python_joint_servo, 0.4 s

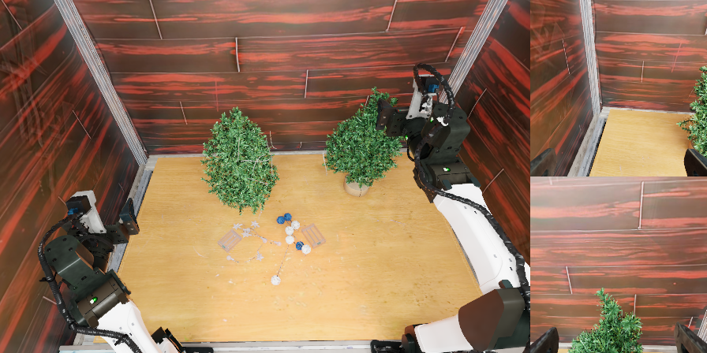R joints 8 83 85 0 1 0, 474 -277 455, 100 5 3, 5 -100 0, 90. L joints 47 40 41 -2 38 1, 265 421 341, 99 12 -3, 12 -99 -1, 90. Camera -122 47 879, 65 1 -76, -1 -100 -3
right.servo_j([0.147, 1.453, 1.492, -0.001, 0.023, -0.002])
right.gripper.move(0.090)
left.servo_j([0.816, 0.703, 0.708, -0.042, 0.672, 0.018])
left.gripper.move(0.090)

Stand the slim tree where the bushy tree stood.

right.servo_j([0.150, 1.337, 1.399, -0.111, 0.026, 0.010])
right.gripper.move(0.091)
left.gripper.move(0.091)
